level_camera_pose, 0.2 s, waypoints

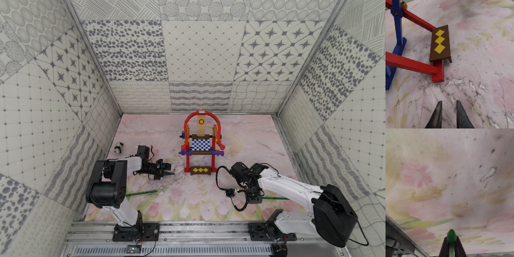R 293 831 255, 27 96 0, 3 -1 100, 8. L -105 827 383, 85 51 8, -6 25 -97, 18. Camera 881, 0 77 64, 100 0 0
R573708314527596500503499600008 L474707346585551508494525403018

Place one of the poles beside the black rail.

R573706314527596499504500600000
